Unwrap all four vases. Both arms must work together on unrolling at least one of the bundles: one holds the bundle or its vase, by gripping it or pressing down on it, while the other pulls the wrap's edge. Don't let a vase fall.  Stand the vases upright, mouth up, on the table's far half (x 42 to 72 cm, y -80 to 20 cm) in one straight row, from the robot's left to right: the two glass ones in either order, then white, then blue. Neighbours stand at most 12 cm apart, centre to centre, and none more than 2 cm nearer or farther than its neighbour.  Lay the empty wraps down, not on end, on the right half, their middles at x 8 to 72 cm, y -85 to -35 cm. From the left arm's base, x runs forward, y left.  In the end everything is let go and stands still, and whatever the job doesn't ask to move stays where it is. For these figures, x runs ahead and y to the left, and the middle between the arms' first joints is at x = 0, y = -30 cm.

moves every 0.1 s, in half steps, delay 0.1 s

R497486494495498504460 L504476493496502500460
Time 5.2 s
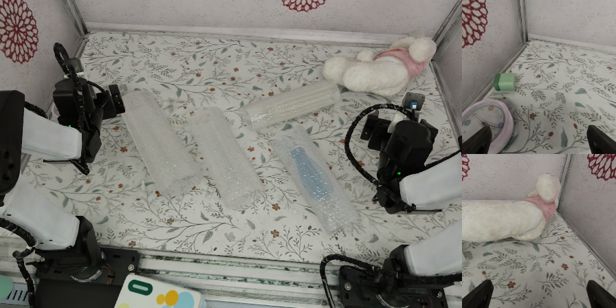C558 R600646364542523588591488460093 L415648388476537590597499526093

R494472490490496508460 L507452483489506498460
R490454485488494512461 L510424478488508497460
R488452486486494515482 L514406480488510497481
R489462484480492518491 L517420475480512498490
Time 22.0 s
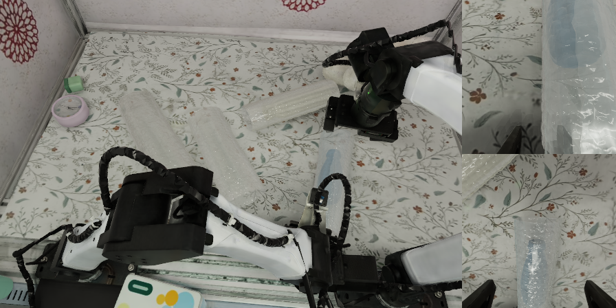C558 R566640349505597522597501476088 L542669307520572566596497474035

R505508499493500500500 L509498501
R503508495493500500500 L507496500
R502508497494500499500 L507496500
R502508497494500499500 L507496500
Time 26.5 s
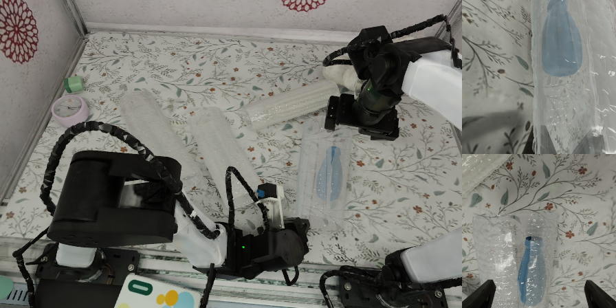C558 R567641349505598519597500476088 L542666308571547552563424484003

hold
hold
R511520516497502501495
R524542535496504500495
R531556546495504501494
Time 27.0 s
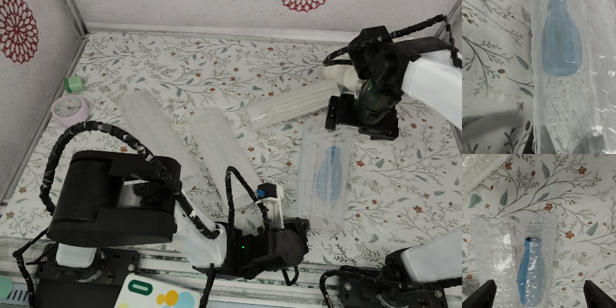C558 R567642350505598518597500475085 L542666308571547552563424484003

R525566545
R517566542501498503500
R506566529
R501574514
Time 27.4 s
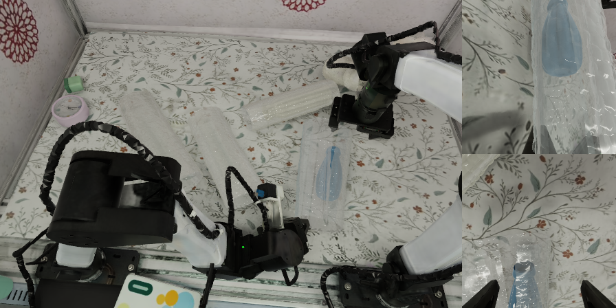C558 R572652357505599515596500471081 L542666308571547552563424484003

R503566499499496497500
R506554497499496495500
R516536493496496484500
R526526487494498475500
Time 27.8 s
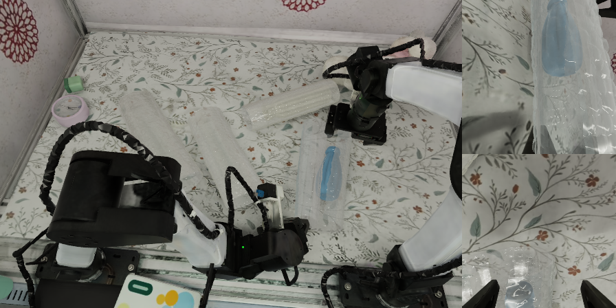C558 R573661358505599515596499472081 L542667308571547552563424484003

R533518483488498465500
R533512480487498462500
R531508479486498461500
R524500484491498472500
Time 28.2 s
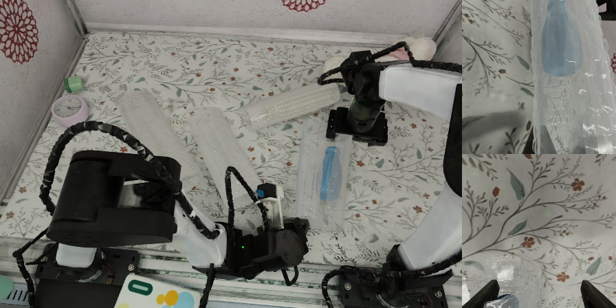C558 R576663358518598512595486472081 L542667308571547552563424484003

R525496485491500472500
R525496485491502469500
R526498483490502466500
R525498482489502468500
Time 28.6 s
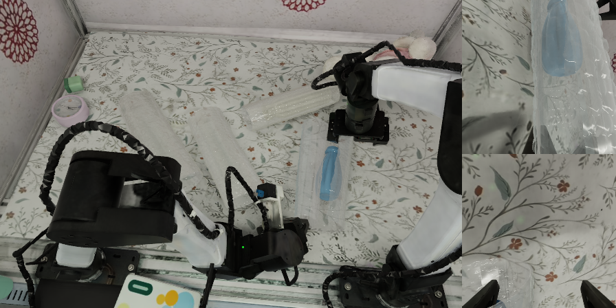C558 R579663357529595510593474474081 L541667308571547553563424484003

R522498483491502476500
R517496487493502484500
R513496487495500488500
R510496487496500491500
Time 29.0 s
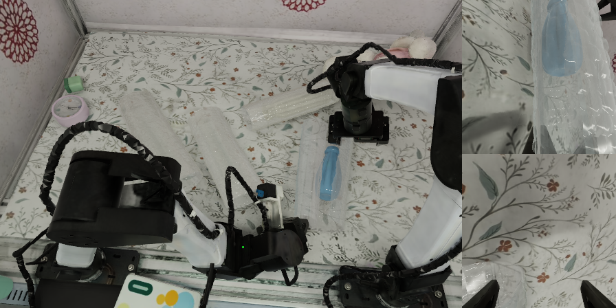C558 R581663357536593507591466474081 L541667308570548553563424484003

R507498488496500491500
R507498488495500492500
R504498489497500494500
R503500490
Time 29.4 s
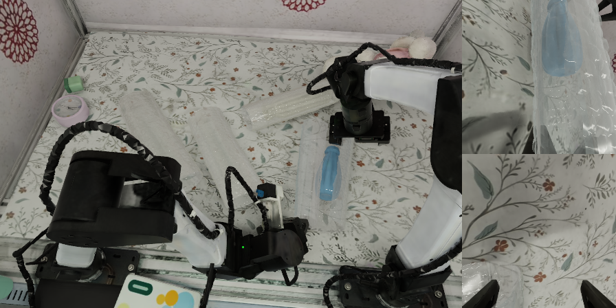C558 R581663356539592507590464475081 L541667308570548553563424484003

R501500494
R501502494
R500502496
R500502496
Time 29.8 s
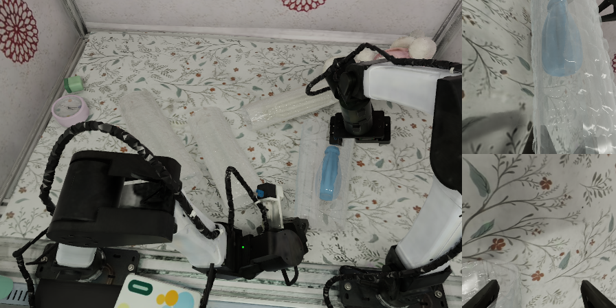C558 R582663356540591506589462475081 L541667308570548553563424484003

R500502496
R500502496
hold
hold
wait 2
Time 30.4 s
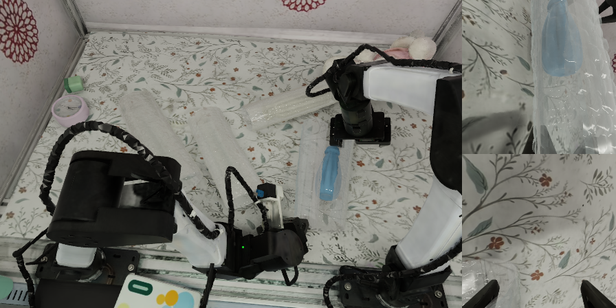C558 R582663355540591506589462475081 L541667308570548553563424484003

R499500502500500500460
R499500502500500500460
R499498502500500500460
R499498502500500500460
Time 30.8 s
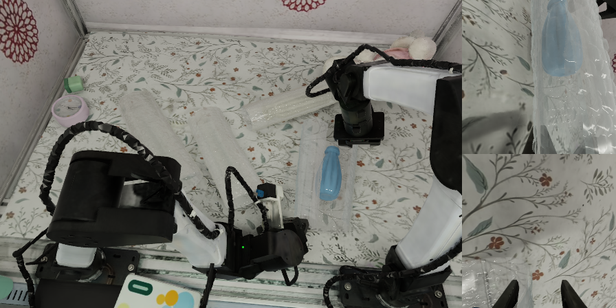C558 R582663355540591506589462475037 L541667308570548553563424484003

R499498502500500500468
R503498502501500498490
R506498501
R506498501
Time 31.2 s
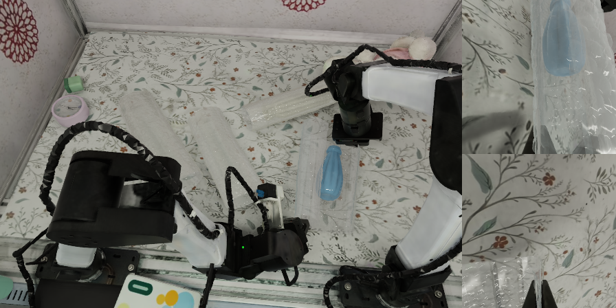C558 R581663355539592506589464474004 L542667308571547552563424484004

R504498500
R510500499505498512498 L503500499499500497497
R516504496508498526498 L506502497498500492497
R521504492512498539498 L510502494496500486497
R518502492516496547498 L510504494495500485497
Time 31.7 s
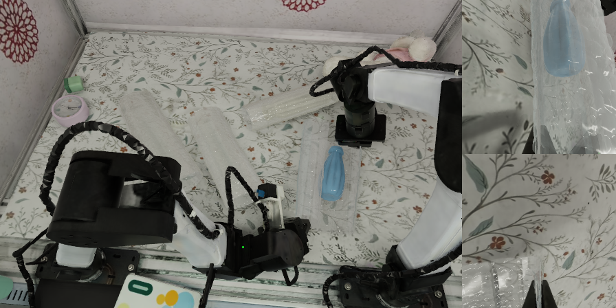C558 R583664354534594507591469472004 L543666307572546552561422485003

R511504497517494550498 L504514498496498486497
R504508500518494552498 L501524498497496489497
R501508505520492553498 L499530497497496489497
R501506503521492554498 L498528499497496489497
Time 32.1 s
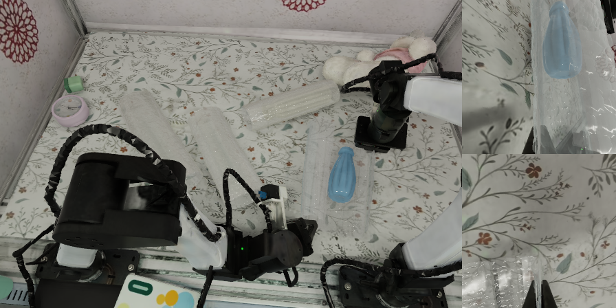C558 R587665352512598513595492469004 L545664306577540550553416486003

R501504503521494554498 L497524498497496489497
R501500503524492554498 L497522498497496489497
R501500505524492554498 L496522500499496490497
R502498504525492552498 L496526500499496490497
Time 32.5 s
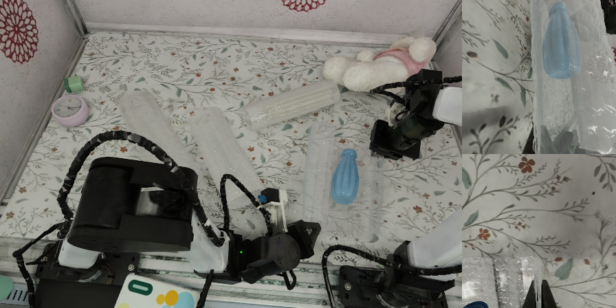C558 R590667350487597519593518468004 L547664305580535549546412490003

R501496505525492552498 L496526500499496490497
R501500505525492552498 L496526500499496490497
R504504505527492553498 L496526500499496490497
R505504503528492551498 L496524500499496490497
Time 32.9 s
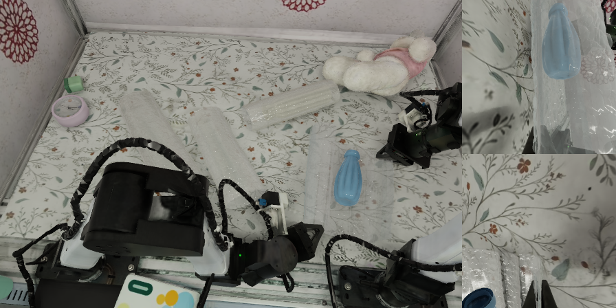C558 R593667349464589527584544469004 L549664304582530548539408492003

R507500504527492549498 L495524501501496494497
R506498506527492541498 L491522504
R507494511526492534498 L490522506505496503497
R511488513527492530498 L489522507506496506497
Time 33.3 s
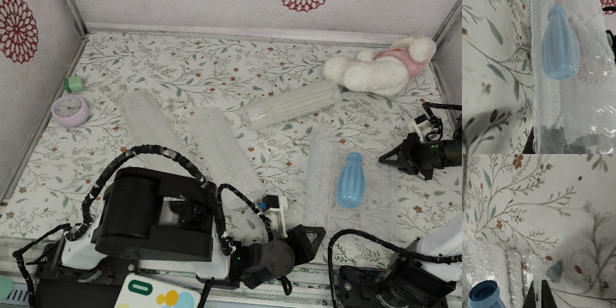C558 R594669347444576534570565471004 L549664302584527547533406494003

R513488513527492530498 L488524509506496506497
R516490512528492528498 L488524509506496506497
R513490513525492517498 L488524509505496508497
R512490514522494506498 L489522507507496509497
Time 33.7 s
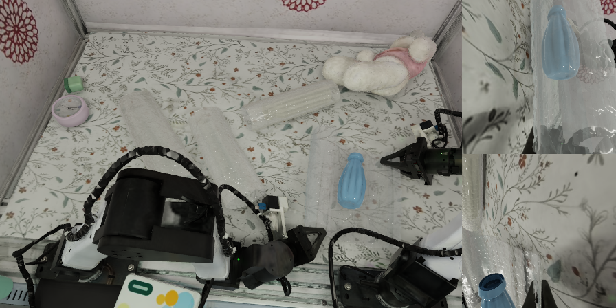C558 R595669346431562537557578474004 L550664302585526547532405494003

R511488516520494498498 L489524507507496509497
R512492519519494495498 L488524509507496509497
R513492517517496494498 L488520509503496506497
R513494517517496494498 L490514508501496505497
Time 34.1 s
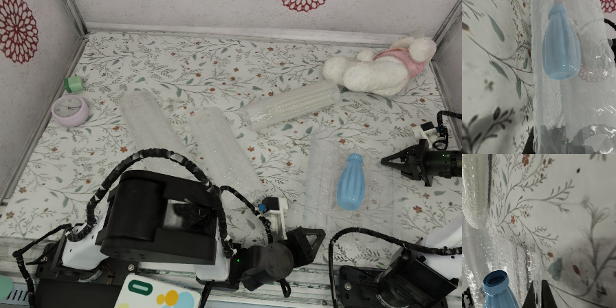C558 R595669346429560538555580476004 L549666302584526547533406492003

R513496517515496495498 L490514508501496505497
R513496517515496495498 L490514508500496504497
R512500514511498493498 L491514507
R513502513511498493498 L491514507
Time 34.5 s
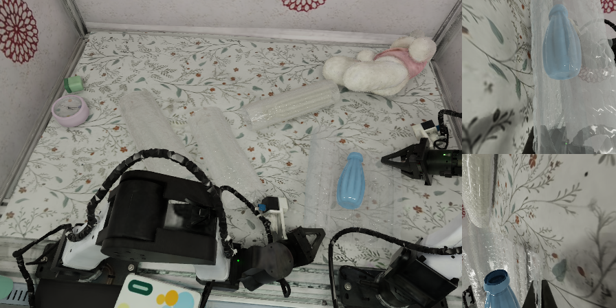C558 R595668347428558538554581478004 L549665302584526548534406491003

R513502513510498492498 L491514507
R513502513510498492540 L491514507500498504532
R513502513510498492540 L491514507500498504532
R508500510506502497529 L495514501498500503522
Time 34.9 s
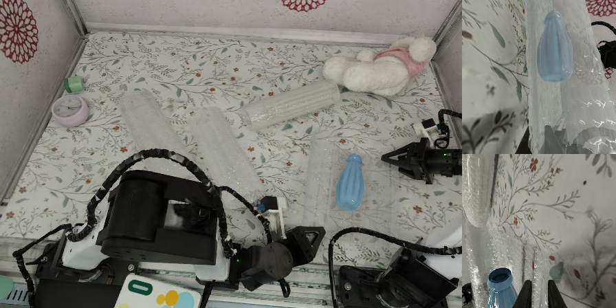C558 R597668348430560539559579483029 L548665303583525550534406491023

R492498498498504508500 L500516496497504505500
R486498492493504512500 L501516494497506505500
R485498491491504511500 L501516494497506505500
R485498491491504511500 L501514494497506505500
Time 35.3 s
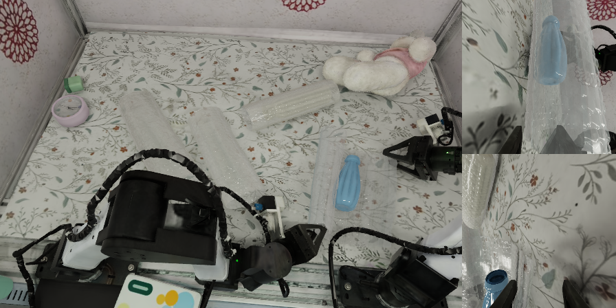C558 R599668349432561541562577487045 L548665304582525551534406492034

R485498491493504512500 L501514494497506505500
R496468486492500498500 L484496472501504517500
R508440482492494482500 L468478451503504530500
R507420488494484466500 L455460450507504539500
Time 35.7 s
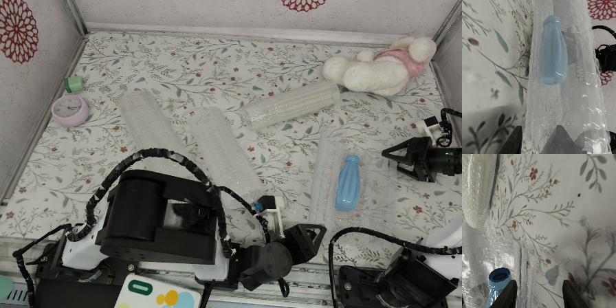C558 R597668348431561539559579483045 L547666304581528551537407491034

R505410499499476455500 L458434454506506536500
R494418506501468452500 L463418476507504532500
R482430503498464452500 L459422490506502534500
R481436500498462452500 L455430497506500536500
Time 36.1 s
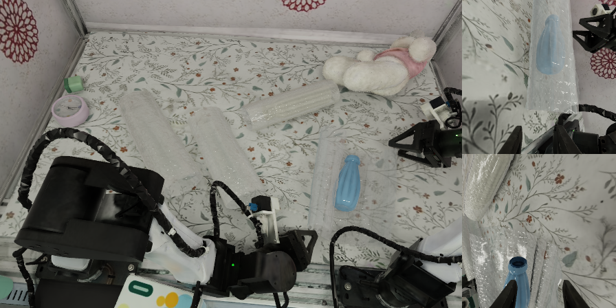C558 R596655348439572533573567490045 L539659299575542551555418487034

R483434501501462452500 L455428497506500536500
R486432504502462453500 L448426502505496535500
R485432505505460452500 L437426505503492534500
R486442508509460457500 L427430510503488534500
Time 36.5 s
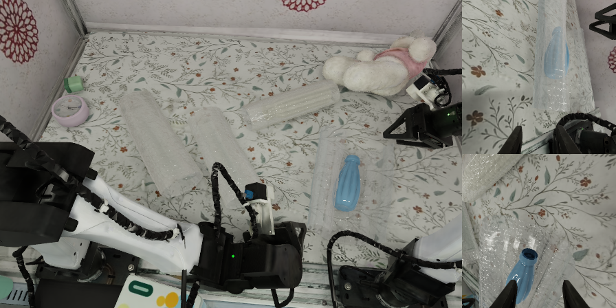C558 R591645350450584520586550506045 L530650301562556555573433485034

R484450511512458460500 L417434514504484533500
R493464508511468469500 L436446511503488523500
R493468512515468474500 L433446511504486521500
R488472516519464476500 L429440514503484523500
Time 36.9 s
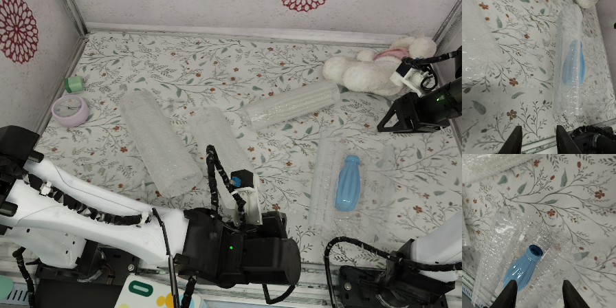C558 R587641351456589514589541521045 L521646303549564559584447489034

R489470519519468479500 L443436510503486515500
R486468524522464478500 L438428514504484514500
R487468525525464478500 L427432517503482518500
R490470524524466479500 L433436516503484515500
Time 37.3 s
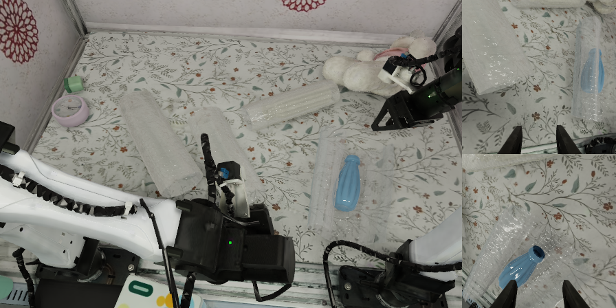C558 R583640352459590512587535536045 L511642305534569563591460494034

R486470527524464479500 L424438518503482518500
R484468530527462479500 L414442524504480521500
R487468530526464480500 L422446521503480518500
R485470529524462479500 L420460522501480517500
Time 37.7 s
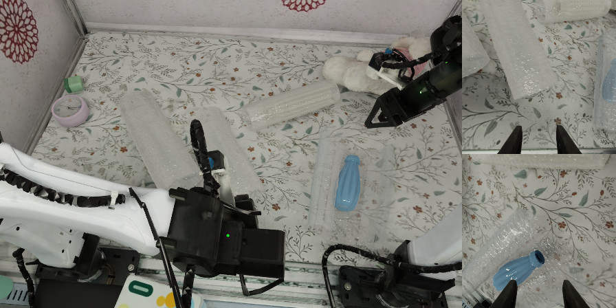C558 R579638354462592511581527552045 L501637308519572566596474501034

R486470531526462480500 L414472524500478519500
R487472530523466481500 L421478520500480516500
R485476529523464481500 L417492518497480517500
R484478530521464480500 L414504516495478520500
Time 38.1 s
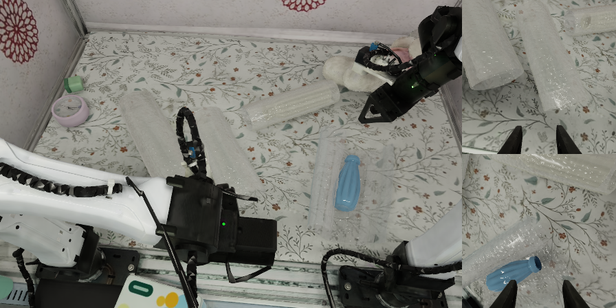C558 R575635357464593513572519567045 L490636312502573568598486511034

R484478530520464482500 L416510513493478519500
R483478532520464482500 L417516511492478518500
R484480530521462480500 L417522511491478520500
R485480529520466482500 L422522510490480517500
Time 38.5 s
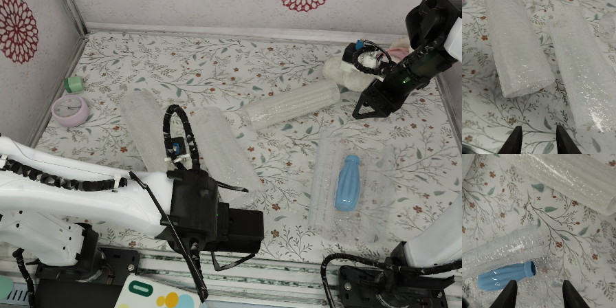C558 R571633359467593513561511578045 L478641316485573567597500522034

R484480530522464483500 L434530510492484514500
R482480534523462481500 L443542510494486510500
R485482533522464483500 L455542509494488506500
R488486537523464485500 L477552507496492500500
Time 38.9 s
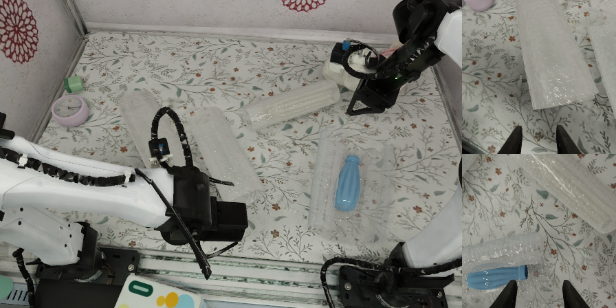C558 R567632361469594514547503588045 L465648320469571563594513532034

R493492540523466488500 L493564508496498495500
R495494544523466488500 L499574509497500494500
R491498555528458491500 L508550507496500491500
R489502566532452493500 L521522503498502487500
